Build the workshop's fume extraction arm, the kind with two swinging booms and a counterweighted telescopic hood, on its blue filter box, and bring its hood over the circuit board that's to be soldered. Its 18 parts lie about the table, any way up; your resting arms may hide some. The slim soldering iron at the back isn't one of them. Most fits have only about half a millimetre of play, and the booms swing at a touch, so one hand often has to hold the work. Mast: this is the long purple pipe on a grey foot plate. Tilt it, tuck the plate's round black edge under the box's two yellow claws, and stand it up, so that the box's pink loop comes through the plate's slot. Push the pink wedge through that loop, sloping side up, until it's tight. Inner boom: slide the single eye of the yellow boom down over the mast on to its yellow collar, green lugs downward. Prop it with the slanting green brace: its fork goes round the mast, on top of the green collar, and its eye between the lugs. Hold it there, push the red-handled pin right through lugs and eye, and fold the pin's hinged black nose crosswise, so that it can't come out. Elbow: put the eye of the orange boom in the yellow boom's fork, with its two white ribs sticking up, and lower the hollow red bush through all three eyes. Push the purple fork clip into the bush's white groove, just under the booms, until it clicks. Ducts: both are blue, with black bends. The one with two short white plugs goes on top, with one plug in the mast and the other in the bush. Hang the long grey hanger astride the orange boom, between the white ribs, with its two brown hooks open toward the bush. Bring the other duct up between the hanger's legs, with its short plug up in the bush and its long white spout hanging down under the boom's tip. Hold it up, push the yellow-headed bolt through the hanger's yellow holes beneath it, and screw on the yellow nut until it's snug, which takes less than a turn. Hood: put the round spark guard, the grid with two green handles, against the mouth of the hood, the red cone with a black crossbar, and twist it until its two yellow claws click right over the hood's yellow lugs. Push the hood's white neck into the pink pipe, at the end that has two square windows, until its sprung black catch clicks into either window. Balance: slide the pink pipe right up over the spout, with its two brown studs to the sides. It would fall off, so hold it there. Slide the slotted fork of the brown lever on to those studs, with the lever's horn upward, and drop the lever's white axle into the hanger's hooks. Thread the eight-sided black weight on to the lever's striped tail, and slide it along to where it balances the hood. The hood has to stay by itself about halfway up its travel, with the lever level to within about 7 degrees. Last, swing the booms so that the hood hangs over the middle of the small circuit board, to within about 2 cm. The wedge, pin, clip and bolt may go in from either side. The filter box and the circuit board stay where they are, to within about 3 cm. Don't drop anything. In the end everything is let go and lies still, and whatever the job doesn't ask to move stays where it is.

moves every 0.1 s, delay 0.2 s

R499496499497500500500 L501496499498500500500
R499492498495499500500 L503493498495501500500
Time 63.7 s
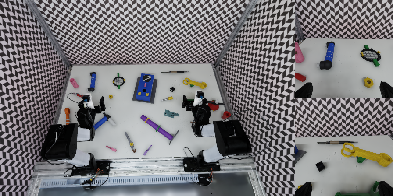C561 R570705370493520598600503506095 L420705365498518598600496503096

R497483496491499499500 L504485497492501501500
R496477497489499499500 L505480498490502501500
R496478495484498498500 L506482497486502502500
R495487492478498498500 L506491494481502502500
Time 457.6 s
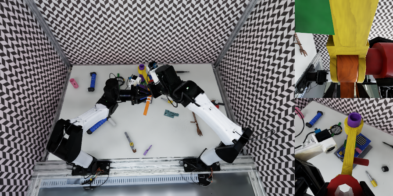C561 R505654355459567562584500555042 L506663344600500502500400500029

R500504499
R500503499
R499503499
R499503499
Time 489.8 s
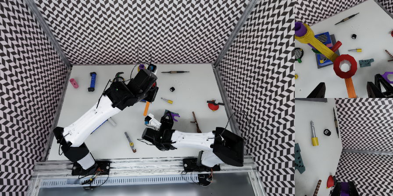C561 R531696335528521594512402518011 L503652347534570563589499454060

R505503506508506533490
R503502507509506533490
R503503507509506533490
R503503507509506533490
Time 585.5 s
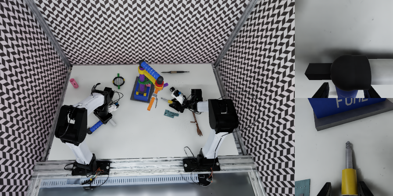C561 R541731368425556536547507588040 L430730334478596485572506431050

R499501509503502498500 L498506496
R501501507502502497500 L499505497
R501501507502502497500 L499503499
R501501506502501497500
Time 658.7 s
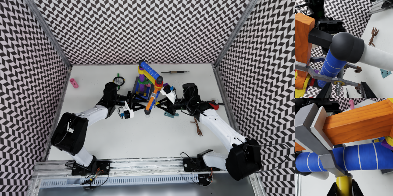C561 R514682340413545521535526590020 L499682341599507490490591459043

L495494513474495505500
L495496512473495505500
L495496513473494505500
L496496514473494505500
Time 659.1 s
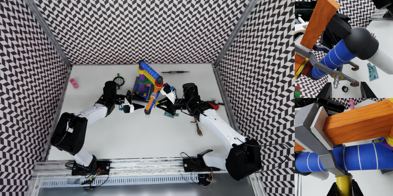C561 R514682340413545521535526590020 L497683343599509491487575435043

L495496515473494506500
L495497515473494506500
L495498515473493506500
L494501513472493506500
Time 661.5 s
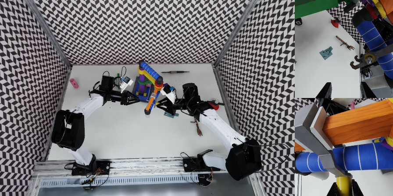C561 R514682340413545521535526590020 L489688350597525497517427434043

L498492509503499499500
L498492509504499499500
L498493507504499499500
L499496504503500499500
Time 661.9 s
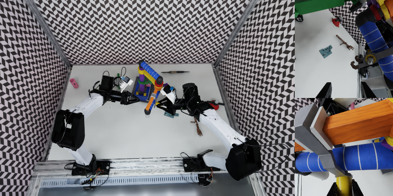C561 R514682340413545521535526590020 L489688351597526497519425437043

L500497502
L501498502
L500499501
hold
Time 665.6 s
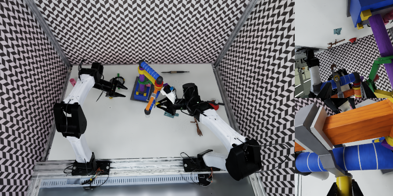C561 R514682340413545521535526590020 L470686361585553498516477596043

L480509500469482514500
L476513507471481517500
L473515510474481518500
L478514505479485515500
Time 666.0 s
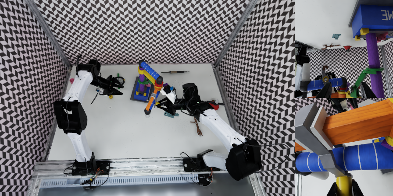C561 R514682340413545521535526590020 L466687365580560499504496600043

L481515503484489513500
L484514501488492511500
L486513504491494510500
L487513502492495509500
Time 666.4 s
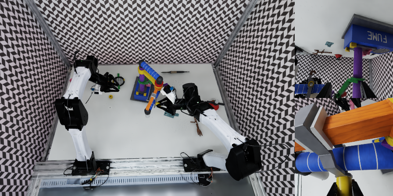C561 R514682340413545521535526590020 L459690372572570503488508599043

L489511500492495508500
L491510498493496507500
L491509497493496506500
L492509498493496505500
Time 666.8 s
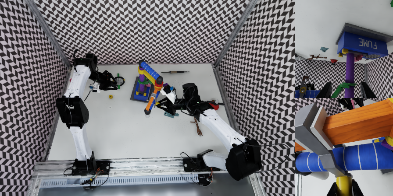C561 R514682340413545521535526590020 L455692376567574505484507599043

L492509499493496505500
L492510499493496505500
L494508495493497504500
L495507493493497503500
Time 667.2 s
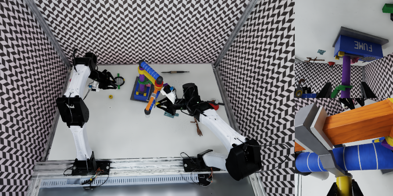C561 R514682340413545521535526590020 L454692378564576507483505598043

L497506492493498503500
L497506491493498502500
L498506491493498502500
L498506491493498502500
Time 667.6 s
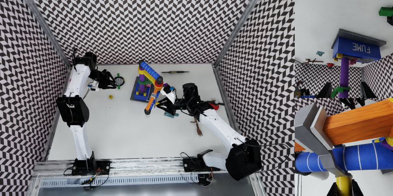C561 R514682340413545521535526590020 L453693379563577508482505598043

L498506491493498502500
L499505492494498501500
L499504494495499501500
L500504496497500500500
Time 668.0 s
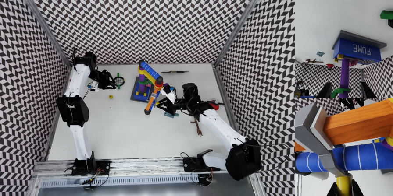C561 R514682340413545521535526590020 L452693378562578507481507598043

L500503497
hold
hold
hold
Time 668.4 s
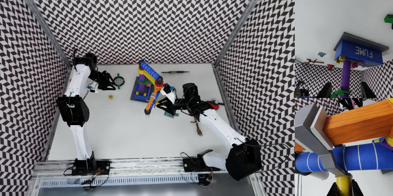C561 R514682340413545521535526590020 L452694377561579504480511597043

L494503514506501504500
L488507527511501508500
L485508534514502510500
L482506543519504511500
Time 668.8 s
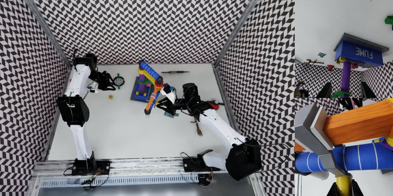C561 R514682340413545521535526590020 L452695377560580504479511597043

L480503547523505513500
L484500539520505510500
L484500540522507511500
L484499544524508513500
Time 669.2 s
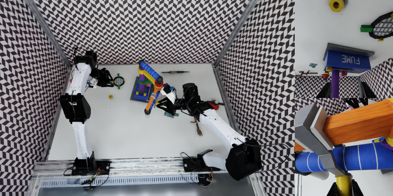C561 R514682340413545521535526590020 L447699387552585513481497598043

L483498551527510515500
L482496553529511516500
L483493553529512516500
L485491551529512517500
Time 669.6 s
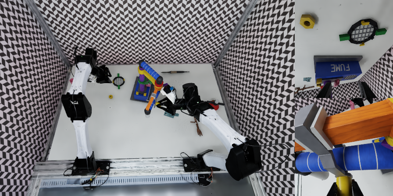C561 R514682340413545521535526590020 L442701397543587523490479597043

L486488552529513517500
L488487551529513518500
L489484550529514519500
L490483548528514520500
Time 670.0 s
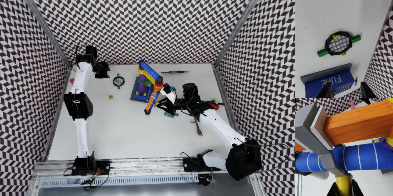C561 R514682340413545521535526590020 L438702408534587537505459591043

L491480547528514520500
L492478546528514521500
L493478543527514522500
L495476543527514523500
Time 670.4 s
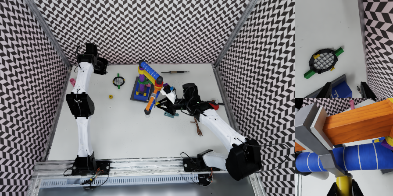C561 R514682340413545521535526590020 L434702419525583549523445580043

L497475541527515524500
L499474539526515524500
L501475535524515526500
L502478532521515527500
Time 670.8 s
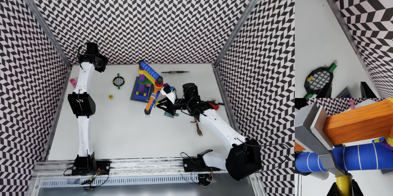C561 R514682340413545521535526590020 L431700427516578560544440567043

L505487522515515527500
L507492512509515526500
L508499495500512521500
L508507483493508515500
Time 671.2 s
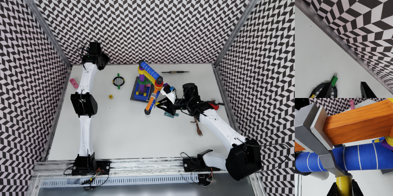C561 R514682340413545521535526590020 L431700432508575566566446553043

L506508481491505510500
L505509474489501506500
L504510469487499504500
L504506472488498502500
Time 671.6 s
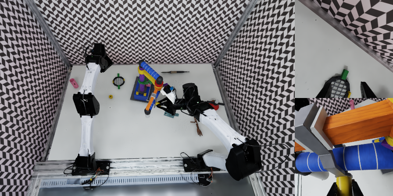C561 R514682340413545521535526590020 L433704427504581558575459552043

L505492470490496500500
L505483469491493499500
L505482473493494499500
L505480469491492499500
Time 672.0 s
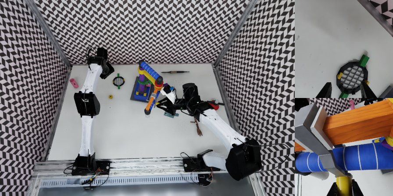C561 R514682340413545521535526590020 L434716414502593538574473561043

L505480466490491499500
L504478471493492499500
L504478467492490499500
L504478464491489499500
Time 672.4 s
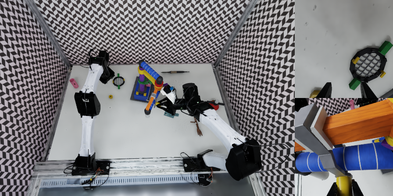C561 R514682340413545521535526590020 L435719403502598521569484571043

L505478471494490499500
L506480471494490499500
L506482471494490499500
L506483472494490499500
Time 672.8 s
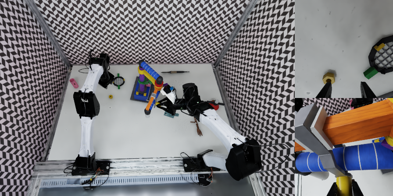C561 R514682340413545521535526590020 L435720392501600507561494579043

L506482480497492499500
L506485488501494499500
L507489493504496499500
L507490497506497499500
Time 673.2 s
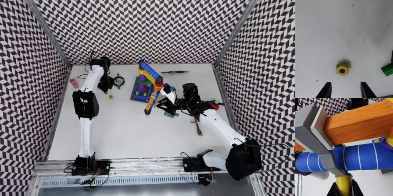C561 R514682340413545521535526590020 L436721383500600495553504585043

L508489504509498498500
L508488508510499498500
L507487509510499498500
L507487509510499498500
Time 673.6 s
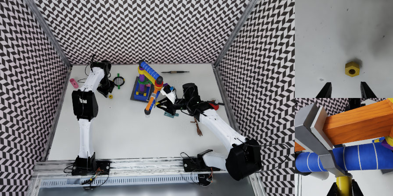C561 R514682340413545521535526590020 L436724379500600491550508586043

L508487508510499498500
L507485508509500499500
L507481510509500499500
L507480511509500499500
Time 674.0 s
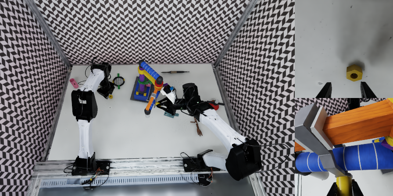C561 R514682340413545521535526590020 L436727378501600492548507587043

L506480510509500499500
L506480510508501499500
L506480509508501499500
L505481508507501499500
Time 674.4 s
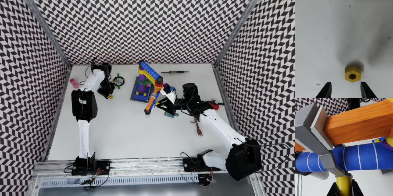C561 R514682340413545521535526590020 L437727378501600493548505588043

L503487507505501499500
L501494504
L500500502
L500501502
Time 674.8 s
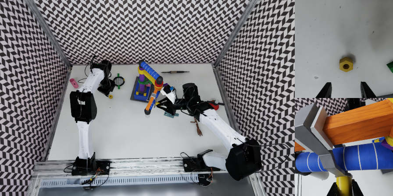C561 R514682340413545521535526590020 L438722380502600500549499587043

L500501502
L500502501
L499503500
L499504499
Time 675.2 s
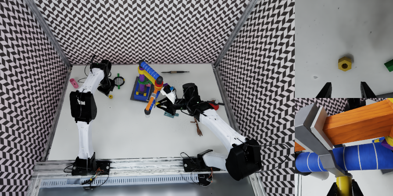C561 R514682340413545521535526590020 L438721381502600501549498587043

L499504499
L500504499
L500504499
L500504499
L500510499
L500517499
L500523498
L499527497498499501500
L500522498
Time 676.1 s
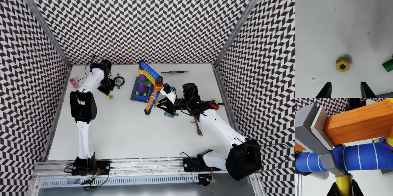C561 R514682340413545521535526590020 L438722381502600502549497587043

L500520499
L499520498
L499521496
L499520496
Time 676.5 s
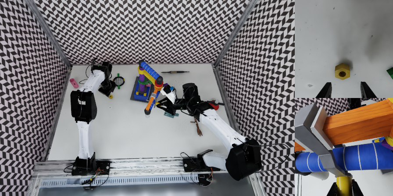C561 R514682340413545521535526590020 L438726381502600502549497587043

L499520496
L499520496
L499520496
L499518495
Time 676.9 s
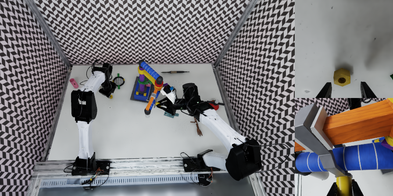C561 R514682340413545521535526590020 L439729382502600503549497587043

L498515495497499501500
L498512495497499501500
L498511495497499501500
L499511495497500501500
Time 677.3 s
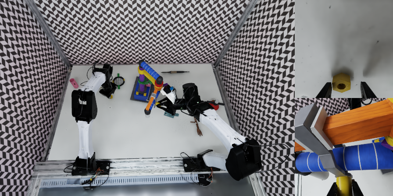C561 R514682340413545521535526590020 L439731382502600503549497587043

L499510495
L499509495
L498506496
L499503498
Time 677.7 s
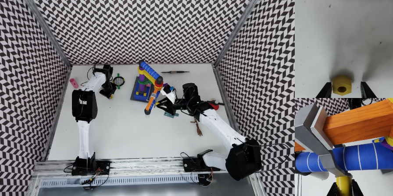C561 R514682340413545521535526590020 L438733381502600501549498587043

hold
hold
hold
L499500499500499501460
L499500499500499501460
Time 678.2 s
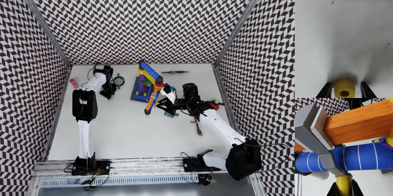C561 R514682340413545521535526590020 L438734381502600500549499587043

L499499500500500501477
L499499500500500501477
L499499500500500501477
hold
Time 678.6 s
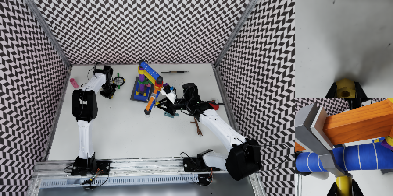C561 R514682340413545521535526590020 L438734380502600500548499588025

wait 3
L498496498501501501490
L497494496502503501490
L495489493503505501490
L494484491503507502490
L492476488505510503490
L491468488507513502490
L488454484511518503490
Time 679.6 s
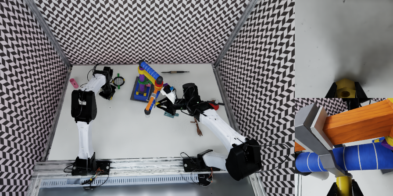C561 R514682340413545521535526590020 L437734378500600500550500587025

L486443485515522503490
L485438484517525503490
L485438484517527503490
L484442483516527504490
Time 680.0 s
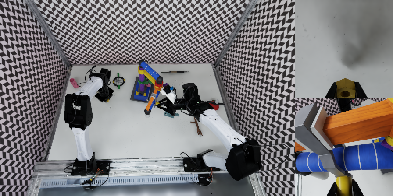C561 R514682340413545521535526590020 L434727370496600502561501579025

L483445481515527505490
L483446480515527505490
L484446480515528505490
L484446479515528505490
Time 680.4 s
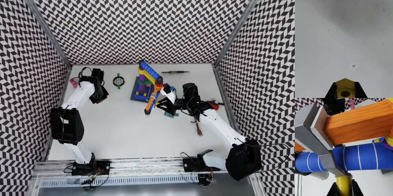C561 R514682340413545521535526590020 L429709360493598517581495559025

L484447477514528506490
L485448474513528506490
L487449473512529506490
L489450472512530505490
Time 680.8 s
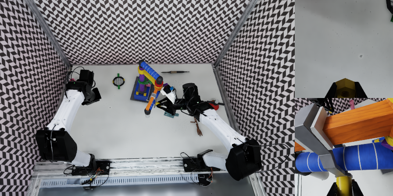C561 R514682340413545521535526590020 L424696354493595530591494541025

L491451471512530505490
L497464480509524502490
L504475491507517500490
L508484500506512499490
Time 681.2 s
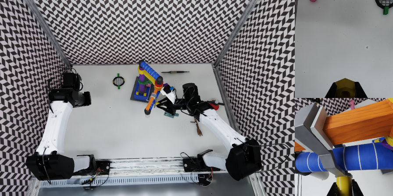C561 R514682340413545521535526590020 L417681343493591540599500516025

L508486504506508498490
L507485505507506497490
L507485506507505497490
L505486506507503497490
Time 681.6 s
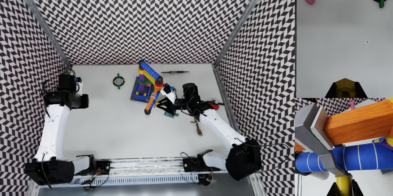C561 R514682340413545521535526590020 L417680340496591540600502507025

L503487505506502498490
L501491504505501499490
L500494503504500500490
L499498502
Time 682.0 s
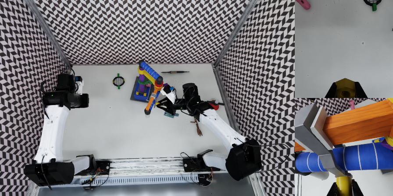C561 R514682340413545521535526590020 L419677341500590544600499503025

hold
L499502501
L499503500
L499503499
